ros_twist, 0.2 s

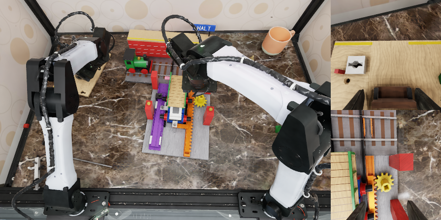R 361 -97 132, 31 -19 -93, -14 -98 16, 56. L 513 381 28, 19 69 -70, 96 -27 -1, 69. Camera -3 5 702, 43 3 -90, 1 -100 -3

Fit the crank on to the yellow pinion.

right_twist: {linear: {x: 0.027, y: -0.139, z: -0.019}, angular: {x: -0.10, y: 0.32, z: -0.01}}
right_gripper: {position: 0.048}
left_twist: {linear: {x: -0.001, y: 0.004, z: -0.002}, angular: {x: 0.00, y: 0.00, z: 0.00}}
left_gripper: {position: 0.069}
